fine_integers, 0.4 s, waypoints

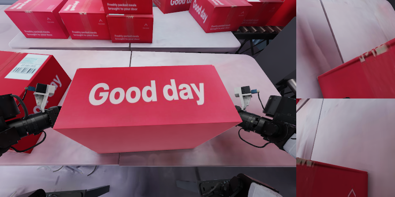R 286 -298 126, 68 57 -46, 11 -70 -70, 0. L 296 237 143, 58 -69 -43, -38 -69 61, 0. Camera 69 -4 555, 54 -6 -84, -6 -100 3
28621,-29820,12598,-21759,2392,-9187,0,29628,23655,14335,21436,-1353,9397,0

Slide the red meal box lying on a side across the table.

25704,-27475,11095,-23110,4452,-1667,0,25995,21772,11606,23010,2833,2432,0
